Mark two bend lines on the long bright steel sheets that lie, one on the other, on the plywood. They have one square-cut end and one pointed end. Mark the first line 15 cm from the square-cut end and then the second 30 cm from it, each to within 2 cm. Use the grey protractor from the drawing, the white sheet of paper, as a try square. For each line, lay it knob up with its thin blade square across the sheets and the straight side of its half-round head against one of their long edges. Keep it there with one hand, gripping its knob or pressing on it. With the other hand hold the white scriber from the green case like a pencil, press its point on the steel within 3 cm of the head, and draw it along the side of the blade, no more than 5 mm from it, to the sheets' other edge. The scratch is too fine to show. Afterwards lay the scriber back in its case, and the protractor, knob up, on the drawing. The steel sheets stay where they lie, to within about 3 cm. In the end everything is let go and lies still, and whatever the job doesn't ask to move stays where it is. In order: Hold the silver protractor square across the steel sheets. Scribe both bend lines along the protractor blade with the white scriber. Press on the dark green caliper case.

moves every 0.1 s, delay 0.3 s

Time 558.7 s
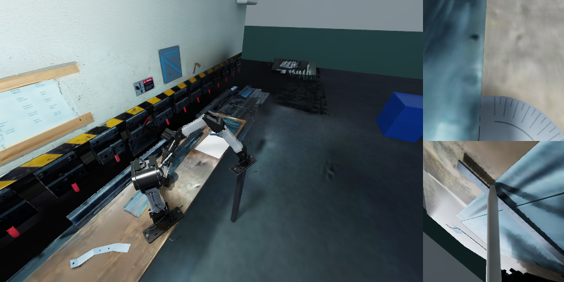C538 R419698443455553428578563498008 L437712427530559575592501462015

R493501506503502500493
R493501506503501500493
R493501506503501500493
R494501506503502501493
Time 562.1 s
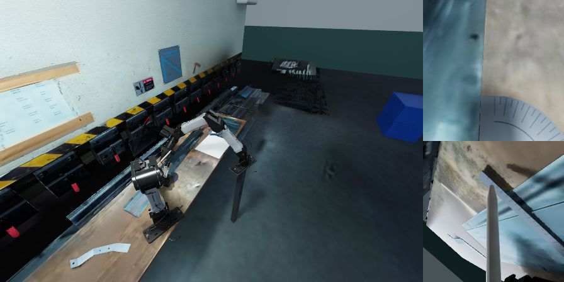C538 R420692448453559434578563501008 L437712426530560574592501462015

R534476528514495510493 L502456514512501504490
R525475520511495511493 L501460515512501503490
R525474521511494511493 L504459519511502502490
R529476523512494511493 L508455522510503502490
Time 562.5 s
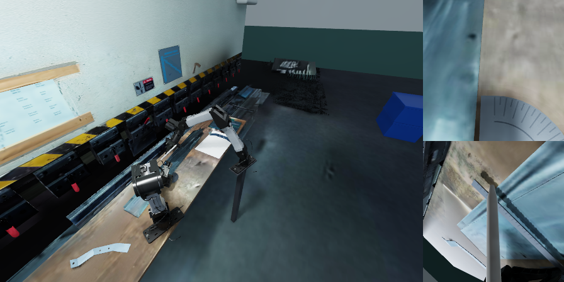C538 R428688458452565441577564508008 L438709425528561574593503462015

R534478528514495510493 L511450525511504502490
R526476522511495510493 L506453524512503502490
R525476521512495510493 L509460525511505501490
R528479522513494510493 L515466525510508501490
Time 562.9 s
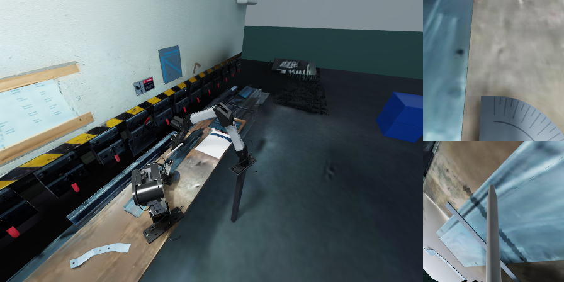C538 R437688467452571448575564517008 L442704427530562573591503460015

R534481526514495509493 L521467527509510501490
R525479521512495510493 L516470523508508500490
R525479520512495510493 L516472523508509500490
R528482521513494509493 L519474525508510500490
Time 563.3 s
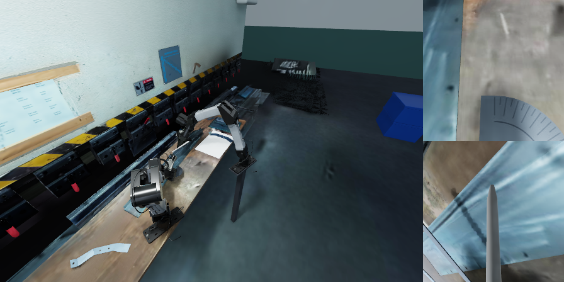C538 R445688476452576456574562526008 L446700431535561572588504453015

R533483526515495508493 L525474527508513500490
R525482520512495508493 L520473524509511499490
R525482519513494508493 L521472524510512499490
R527484521513494508493 L525472525510514499490
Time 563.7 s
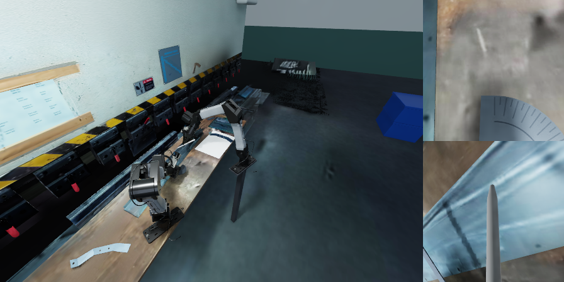C538 R453688484451580465572559535008 L452700434541562567584503446015

R533486526515495508493 L530472527510516499490
R525484519512495508493 L524471523510513498490
R524484518513494508493 L524472522509514498490
R525485520514494508493 L527472523509515497490
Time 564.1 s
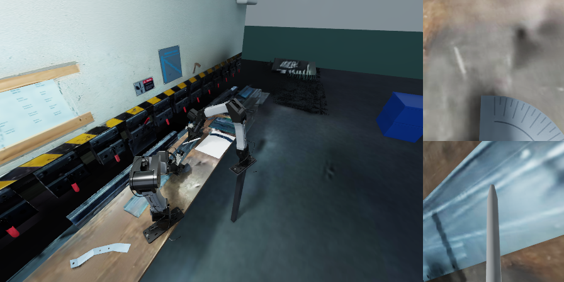C538 R462688493451583475571555544008 L458700439546563562579503438015

R530486526516495508493 L532472526509517497490
R522484519513495509493 L526471521509514497490
R522485518514494508493 L526471521509514497490
R524486520515493508493 L528471522510515496490
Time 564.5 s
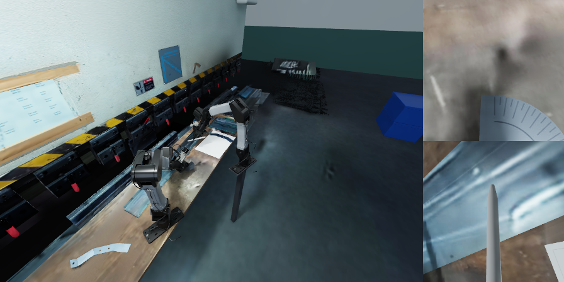C538 R470688501451586484570550551008 L465701443553564556572502430015

R529487525517494508493 L533472525509517496490
R522486518514494508493 L527473520509515496490
R521486517514494507493 L527472521510515495490
R523487519515494507493 L529471522509515495490
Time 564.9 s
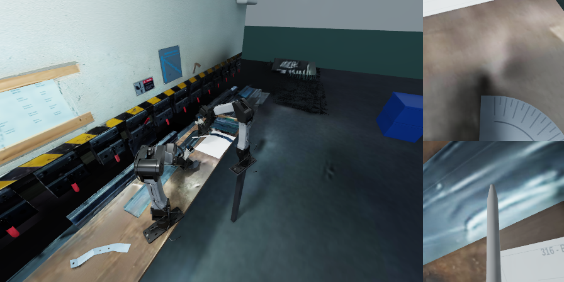C538 R479689510449586494569544558008 L472701447558565548564500423015

R528488525517494507493 L533471524509517495490
R521487517514494507493 L528471520509515495490
R520487516514493507493 L527471520510515495490
R522487518516493507493 L529471521509515494490
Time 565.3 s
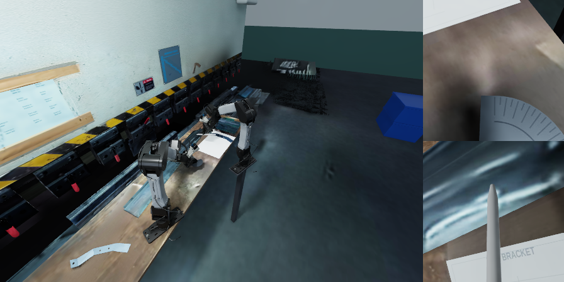C538 R487689519448585504567538563008 L478701451564566540554499416015

R527487523517493507493 L534471523509517494490
R518486513514493507493 L528471519509514494490
R516485513514492507493 L528471519509515494490
R518485515515492508493 L529471520508515493490
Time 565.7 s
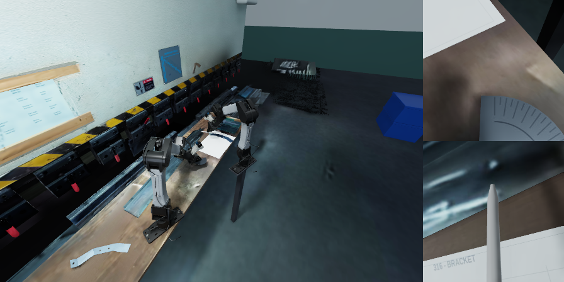C538 R497690528448584515567529568008 L485701456568566532545498411015

R523485522517492508493 L533472524509517493490
R516487512514492507493 L528472519509514493490
R514488511514491507493 L526474521510513492490
R516491514514491507493 L525476523509512492490
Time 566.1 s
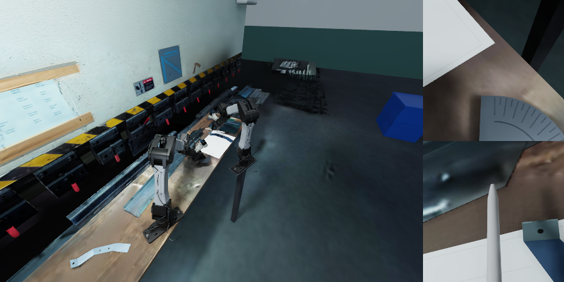C538 R505690536447581526566520572008 L492701460571567523534496406015

R522492520516492507493 L526479527508512492490
R514495511511492506493 L522478521508511493490
R512499510510491506493 L520481524509509492490
R511500516511491507493 L518484530509507492490
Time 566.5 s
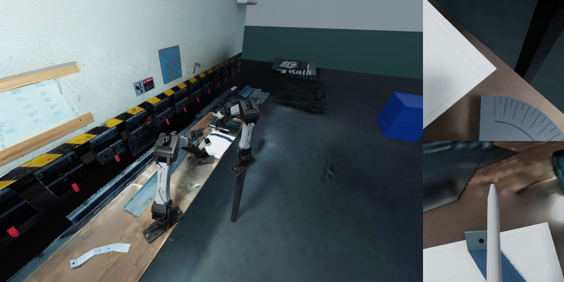C538 R514689545446575537565510575008 L497703465573567516526495404015

R515501521512492506493 L518488534508506492490
R507506522509492506493 L516492533507505493490
R498507526509492506493 L516491532507505493490
R493506531508493506493 L516490533507505492490
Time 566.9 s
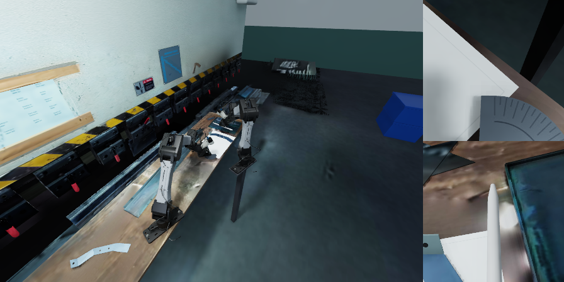C538 R521693552445572542564503577008 L501707473574566514522496403015

R493495522507494506493 L514483525508505492490
R493492522507494506493 L512485520506504493490
R492491524507495506493 L510487517505503494490
R492494526507495506493 L510489518506503495490
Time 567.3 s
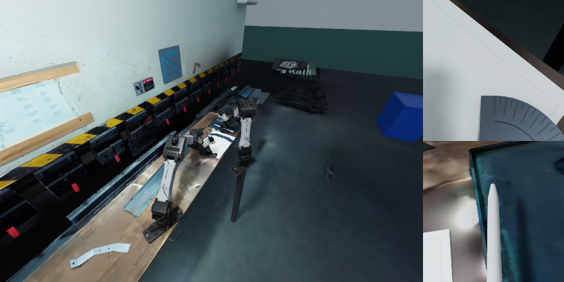C538 R523703560444571542562502578008 L503711481575565514521497402015

R492495521505495506493 L508491516505503495490
R493489515506495506493 L507491513504502496490
R493486514506495506493 L506492511504502496490
R494486512506496506493 L505493511504502497490
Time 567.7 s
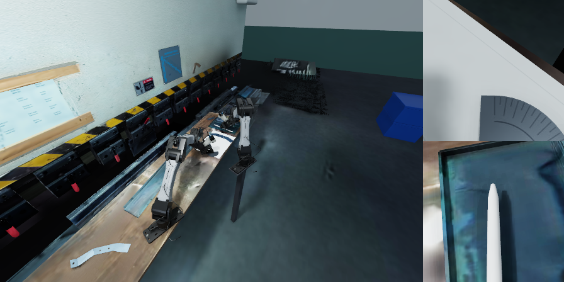C538 R522708567444571542561501579008 L505711485576563514520498402015

R494488512505496506493 L505494511504502497490
R494491509504496506493 L504495511504502497490
R495493508504496505493 L504496510504501498490
R496493506503496505493 L503496509504501498490
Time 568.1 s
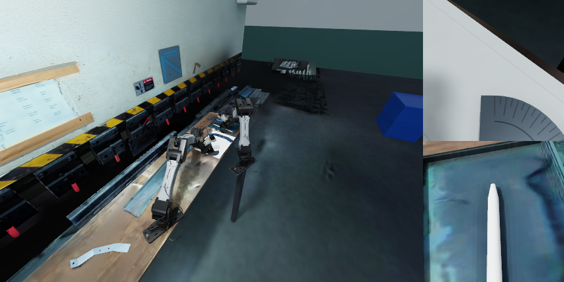C538 R521709571443569544561500579008 L506711487577562514519498402015

R496495505502496504493 L503497509504501498490
R496497505502497504493 L503498510503501498490
R497497502502497504493 L503498509503501499490
R497497500501497504493 L502497507503501499490
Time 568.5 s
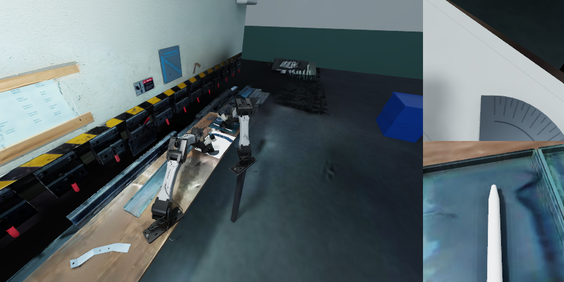C538 R521709573442568545560499580008 L506711488578562514519498402015

R497497499501497504493 L502497506503500499490
R497497499501497504493 L501498506503500499490
R498497498501497503493 L501498506503500499490
R498497498501497503493 L501498506503500499490
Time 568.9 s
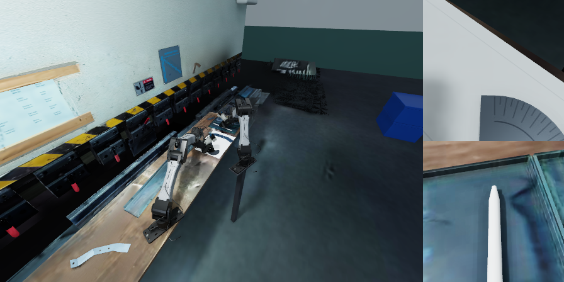C538 R521708574441567545560499580008 L507711489578561513518498402015

R498497498501497503493 L501498506503500499490
R498497498501497504493 L501498506503500499490
R498497498501497504493 L501498506503500499490
R498498498501497503493 L501498506503500499490
R498497498501497503493 L501498506503500499490
R498497498501498503493 L501498504
R498497498501498503493 L501498503
R498498498501498503493 L501498502
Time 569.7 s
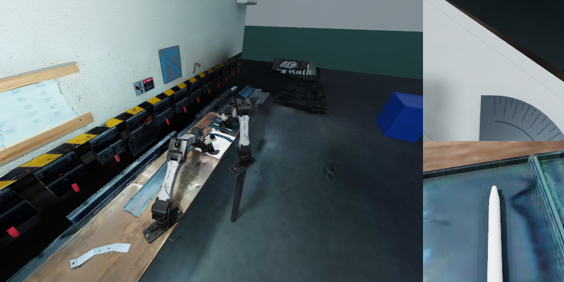C538 R521708574441567545560499580008 L507711489578561514518499402015

R498498498501498503493 L500498502
R498498498501498503493 L500497502
R498498497500498503493 L500497502
R498498497500497503493 L500498502
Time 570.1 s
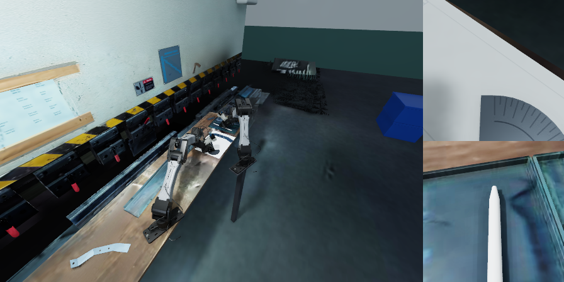C538 R521708575441567545560499580008 L507712489578561514518500402015

R498497497501497503493 L500497502
R498497497501498503493 L500498502
R498497497500498503493 L501497502
R498498497500498503493 L500497502
R499498498500499501525 L500499501501500500527
R500499500500500500525 L500501500500500500527
R500490501503500500517 L500491500502500500521
R499482501504499501500 L500482500503500499500
R499464502509499501500 L500461502507500498500
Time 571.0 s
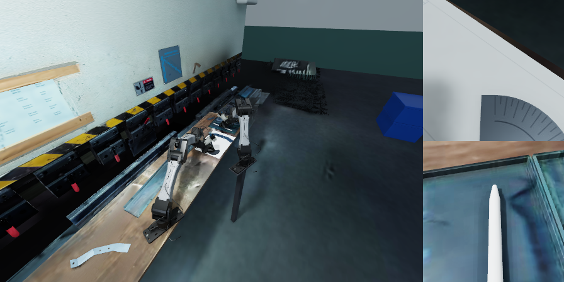C538 R521709575441567545560499580032 L507712490578561515518500402041

R498445504513499502500 L501441503511501497500
R499438492514499502500 L499430494512501497500
R499434478514498503500 L497419483514501496500
R498451478510498503500 L498428485512501496500
R498465476508497503500 L497442479509501496500
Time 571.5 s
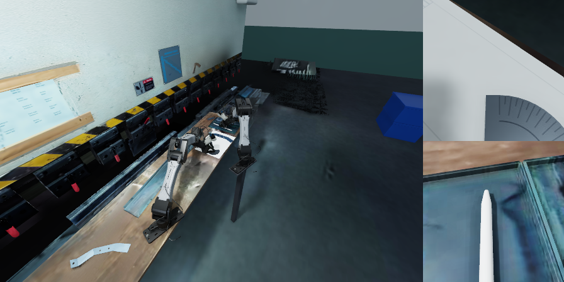C538 R521703576442565549561494579032 L506709490577561516519502402042

R499476473505497502500 L496460474506502497500
R499477470504497502500 L495471469503502497500
R498472475506498503500 L496468473504502497500
R498473478506498503500 L497464478506502497500
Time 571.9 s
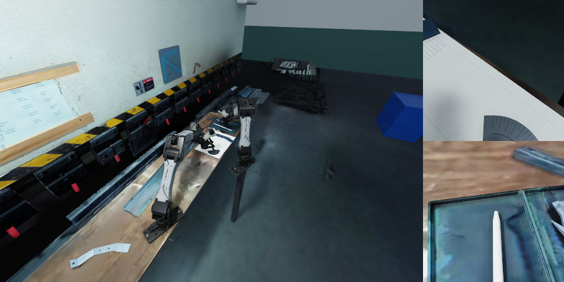C538 R522696568442563552561492579032 L505697485578559521519509402042

R498477483505498503500 L499462484506502497500
R497478486505498503500 L499463486506502497500
R497479487505498502500 L499466487506502497500
R497479486505498503500 L499468486506502497500
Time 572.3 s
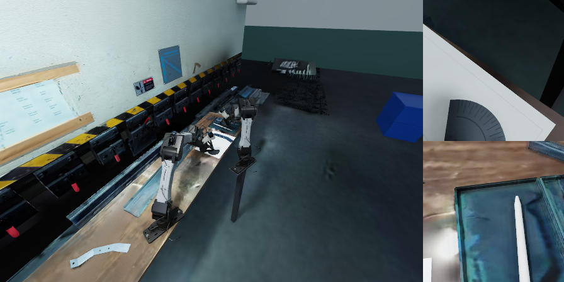C538 R523694562442563552561491579032 L504697478578559520519508402042

R497478487505498503500 L499467486506502497500
R497479486505497503500 L499467486506502497500
R497479486505497503500 L499466487507502497500
R497480488505497503500 L500467489507502497500
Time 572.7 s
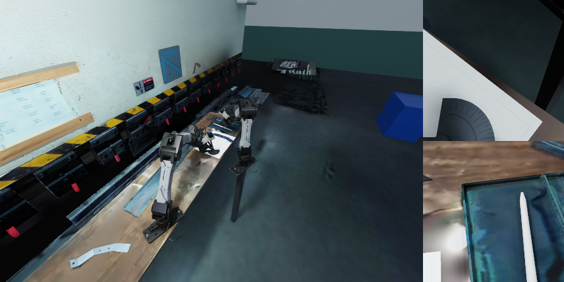C538 R523693560442563552561491579032 L503696475578560520519507402042

R497481490505497503500 L500469492506502497500
R496482492505497503500 L501470494506502497500
R496482492505497503500 L501471494506502497500
R496481493505497503500 L501471494506502497500
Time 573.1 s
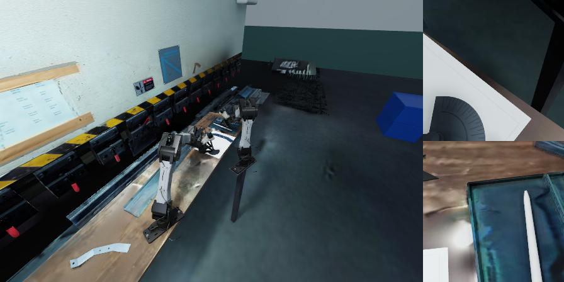C538 R523692559442563553561490579032 L503695473578559520519508402042

R496481493505497503500 L501471494506502497500
R496481493505497503500 L501471494506502497500
R496481493505497503500 L501471494506502497500
R496481493505497503500 L501472495506501497500
R496482494505497503500 L501478497504501497500
R497489496503498502500 L501488497501501498500
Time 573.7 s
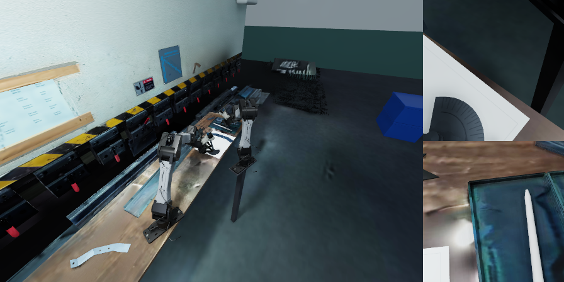C538 R523692558442562553561490579032 L503693473578559521519509402042

R498496497 L501497497
R499499498 L501498497
R499499498 L501498497
R499498499 L501498497
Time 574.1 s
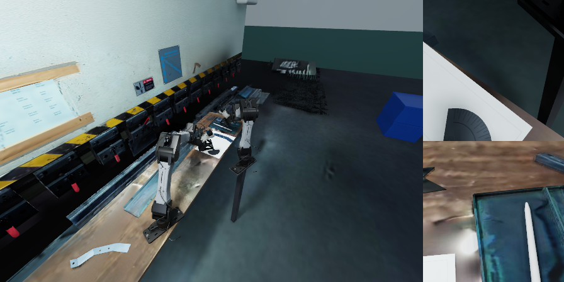C538 R522688557441560554560488579032 L503688473579557524519514403042

R499498499 L501498497
R499498499 L501498497
R499498499 L501498497
R499498499 L501499498
R499498499
R499498499
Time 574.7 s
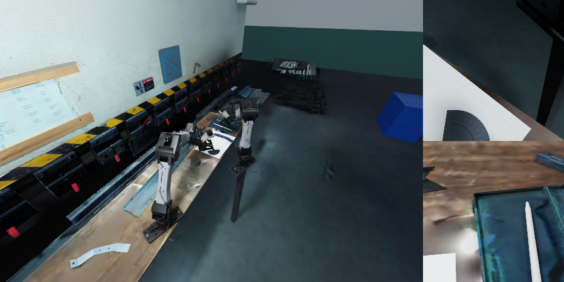C538 R522688557440560554560489579032 L503688473579556523519513403042

hold
hold
hold
hold
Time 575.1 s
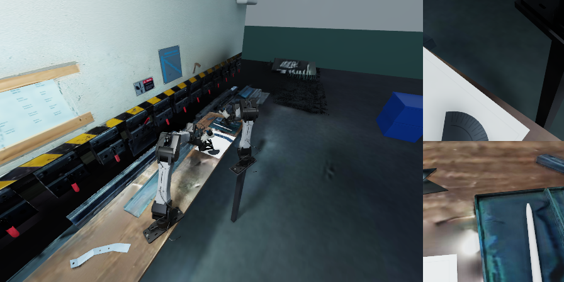C538 R522688557440559554560488579032 L503688473580556523518513403042

hold
hold
hold
hold
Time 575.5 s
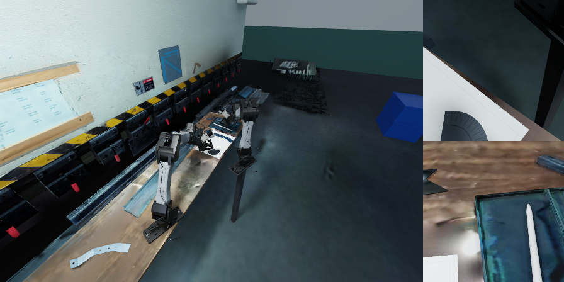C538 R522688557440559554560489579032 L503688472580556522518513403042

hold
hold
hold
hold
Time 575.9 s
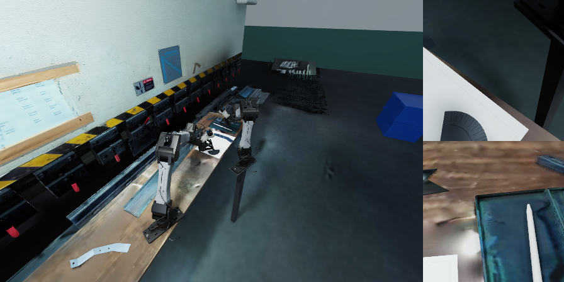C538 R522688557440559554560489579032 L503688472580556522518513403042

hold
hold
hold
hold
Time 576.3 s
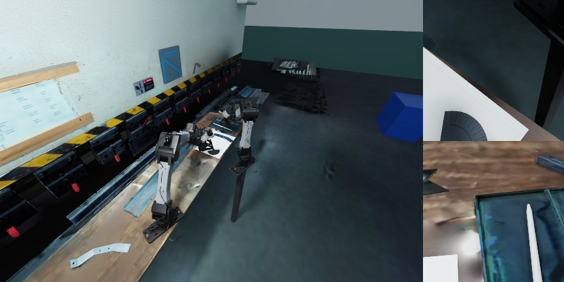C538 R522688557440559554560489579032 L503688472580556522518513403042

done
